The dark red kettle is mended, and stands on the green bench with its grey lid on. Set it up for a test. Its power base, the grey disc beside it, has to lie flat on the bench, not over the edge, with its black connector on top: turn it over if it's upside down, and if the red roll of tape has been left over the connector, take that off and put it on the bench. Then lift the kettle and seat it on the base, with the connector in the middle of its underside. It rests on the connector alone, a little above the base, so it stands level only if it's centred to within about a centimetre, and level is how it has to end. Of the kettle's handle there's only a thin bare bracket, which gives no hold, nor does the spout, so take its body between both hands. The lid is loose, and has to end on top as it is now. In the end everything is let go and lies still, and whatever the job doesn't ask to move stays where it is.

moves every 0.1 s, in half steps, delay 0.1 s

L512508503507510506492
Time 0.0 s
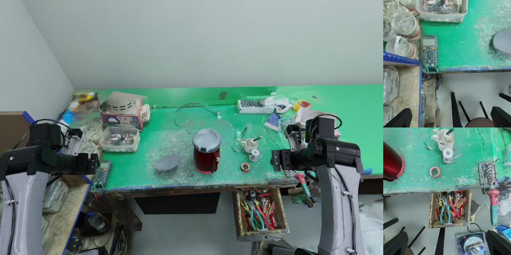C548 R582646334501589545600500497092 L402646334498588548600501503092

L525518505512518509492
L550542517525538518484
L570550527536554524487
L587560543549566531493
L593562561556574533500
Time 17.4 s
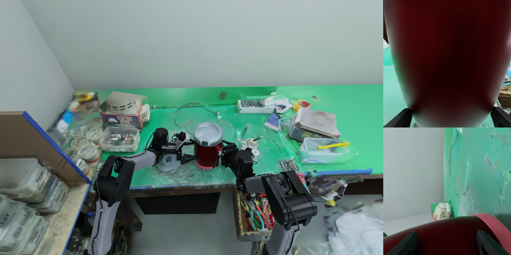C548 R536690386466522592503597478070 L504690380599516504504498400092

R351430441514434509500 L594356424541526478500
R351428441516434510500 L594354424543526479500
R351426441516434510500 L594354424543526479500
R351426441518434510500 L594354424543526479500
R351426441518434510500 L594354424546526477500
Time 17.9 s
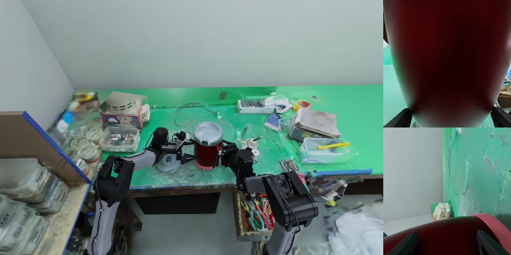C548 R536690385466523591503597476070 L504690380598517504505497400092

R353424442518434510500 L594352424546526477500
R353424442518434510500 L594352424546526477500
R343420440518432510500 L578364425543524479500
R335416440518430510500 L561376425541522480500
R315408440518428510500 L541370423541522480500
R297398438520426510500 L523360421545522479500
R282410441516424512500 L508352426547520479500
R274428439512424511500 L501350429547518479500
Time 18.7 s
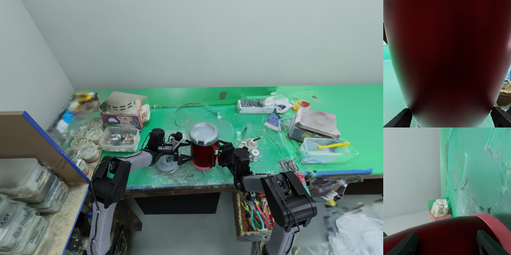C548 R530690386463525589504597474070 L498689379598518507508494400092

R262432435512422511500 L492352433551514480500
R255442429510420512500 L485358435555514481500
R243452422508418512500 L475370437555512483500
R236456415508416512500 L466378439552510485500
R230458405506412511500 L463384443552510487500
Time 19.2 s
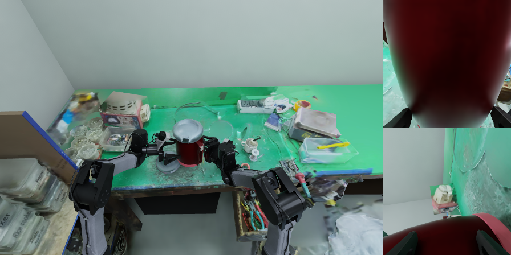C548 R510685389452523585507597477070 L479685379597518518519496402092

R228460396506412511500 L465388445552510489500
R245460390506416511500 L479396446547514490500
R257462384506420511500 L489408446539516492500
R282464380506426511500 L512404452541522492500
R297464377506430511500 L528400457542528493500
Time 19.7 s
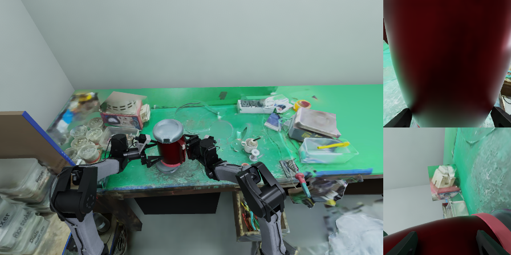C548 R488685391442523578509597479070 L458684377594518531532497405092

R316466375504432511500 L545400461542530495500
R325466372504434509500 L553398462544530495500
R335464373506434510500 L563396462544530495500
R339460373506434511500 L567394463544532495500
R341460376506434511500 L569392466546532494500
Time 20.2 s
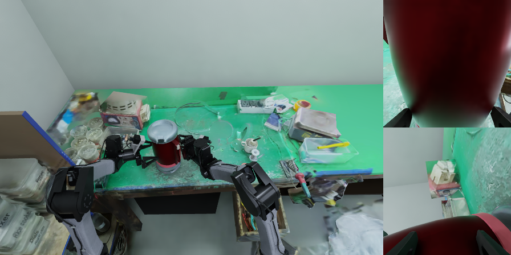C548 R483685391441523577509597478070 L454685377593518531533496406092

R343458376508434512500 L571392466546530494500
R343458376508434512500 L571390466546530494500
R343458376508434512500 L571390466546532494500
R343458376508434512500 L571390466546532494500
R343458376508434512500 L571390466546532494500
R343456376510434512500 L571404472544532493500
R342454378510432512500 L572416479542532493500
R341446382513432515500 L573414483546532494500
R340442386519432518500 L572414487552532495500
R343452382517430518500 L573428483550532494500
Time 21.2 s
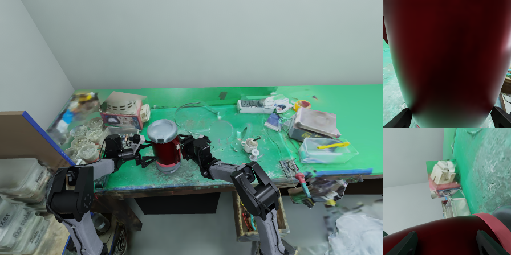C548 R483685392441523577509597478070 L453685378593518531533496406092

R344462380515430516500 L574438479546530494500
R350482372510430512500 L576454471540530494500
R353500366506428510500 L575464463538530494500
R353504364504428509500 L575468463536530495500
R354508362502428509500 L575474463532528495500
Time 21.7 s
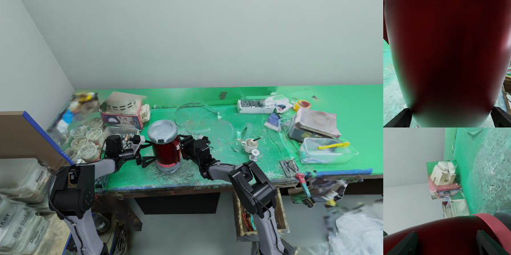C548 R483687393441522578508597479070 L453687378593517532532498405092

R354510362502430509500 L573476465528528496500
R356510361500430508500 L573480467525526497500
R356508363500430508500 L573480467523524497500
R356508361498430508500 L572484468521522498500
R356504363498430508500 L570482468521522498500
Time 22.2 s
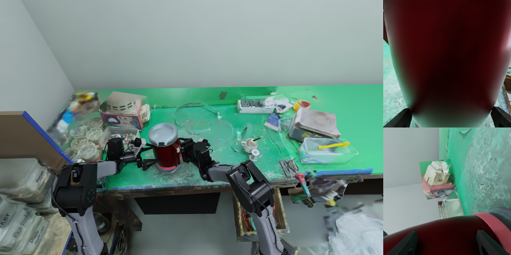C548 R483692392441524577509597477070 L453692378593518531532495405092

R356508363498430508500 L570486470519522498500
R358508363498430508500 L570486470519522498500
R358508363498430508500 L570486470519522498500
R358508363497430505500 L570484468518522500500
R356508363497430505500 L570486468518522500500
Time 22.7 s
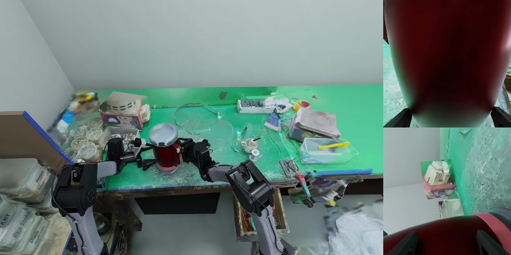C548 R483692392441523577509597477070 L453692378593517531532496405092

R356508363497430505500 L570486468516522499500
R358506363497430505500 L570486468516522499500
R358506363497430505500 L570484468516522499500
R356508363497430505500 L570486468516522499500
R366510373497434505500 L566486471516520499500
R378510384497440503500 L561488472516518499500
R403514408498452502500 L548492478515514499500
R430518434498466500500 L536494483512510501500
R462510457498478498500 L523498487510506502500
R494500480501492496500 L508500490508502502500
R520488484505498497500 L495488487508500502500
R548474488507504497500 L481476484507498504500
R565476473507504495500 L471478475505498503500
R573464463511504496500 L462478469506498501500
R580460454513504499500 L460480459508500502500
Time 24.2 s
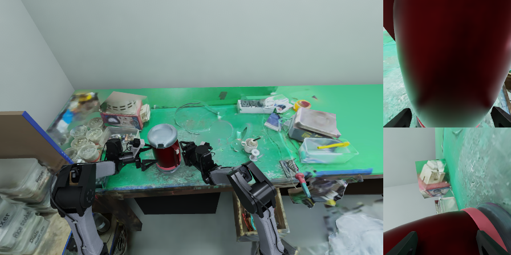C548 R486695388441526576510596475070 L450692377593518532533496406092

R580466443511502498500 L464486449508502502500
R573474436508500500500 L469488444506504501500
R567476435508500500500 L472488441506504501500
R554474450510500500500 L480486449506506499500
R542474464510500500500 L487488454506506499500
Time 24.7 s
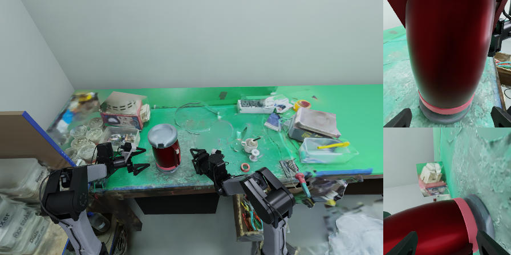C548 R499696375442527577510596474070 L442692372592519534535496406092

R530472482510500500500 L497486465506506499500
R522474491510500500500 L502486470506504499500
R517474496509500498500 L505482477506504499500
R517476496509502498500 L505480478508504502500
R517480496507502497500 L504478480508502502500
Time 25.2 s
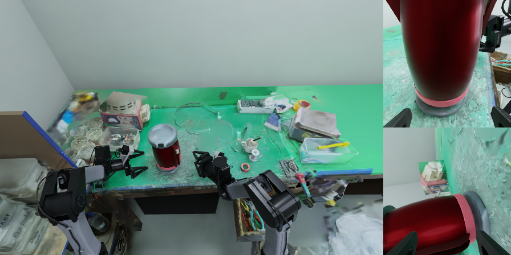C548 R502695372440525576509597476070 L441693369593518533534495406092

R517480496507502497500 L504478482508502500500
R515482499507502497500 L503480486506502499500
R510490500 L502490492
R504500499
R502504498
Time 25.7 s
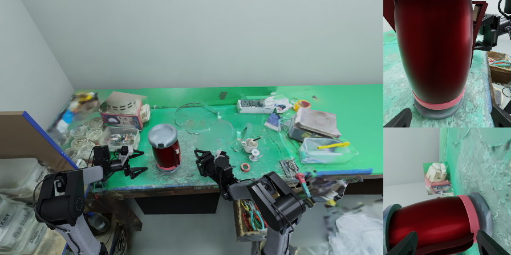C548 R504692372441523578510597479070 L441691367593518532533498406092

hold
hold
hold
hold
hold
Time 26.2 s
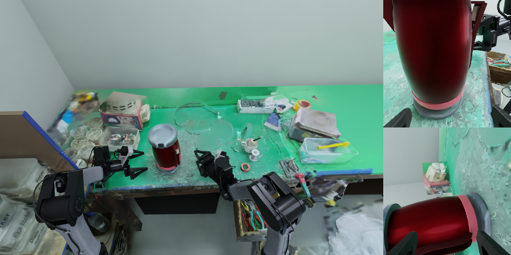C548 R504692372441523578510597479070 L441691366593517532533498406092

hold
hold
hold
hold
hold
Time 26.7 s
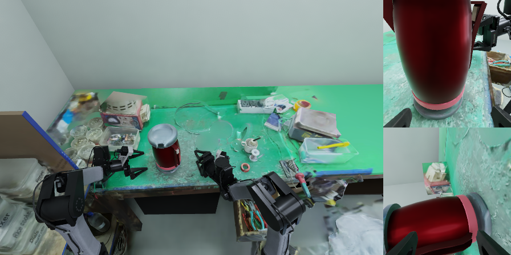C548 R504692372441523578510597479070 L441691366593517532533498406092

hold
hold
hold
hold
hold
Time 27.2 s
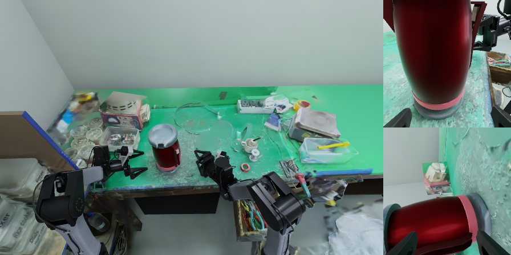C548 R504692372441523578510597479070 L441691367593517532533498406092

done
